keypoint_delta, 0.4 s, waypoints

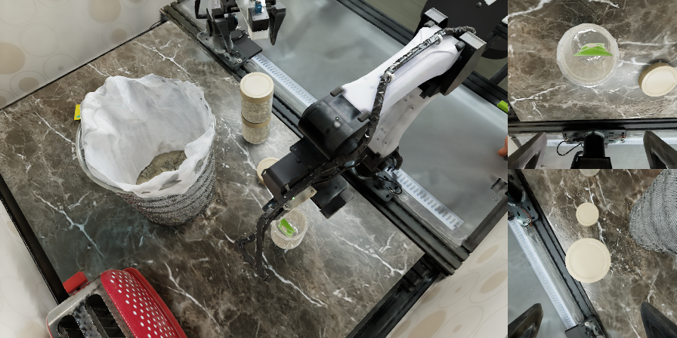R -8 491 552, 8 93 -35, -97 -1 -24, 93. L 118 615 262, 6 100 5, -61 0 79, 94. Camera 792, 0 89 45, 100 0 0

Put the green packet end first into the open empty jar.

done
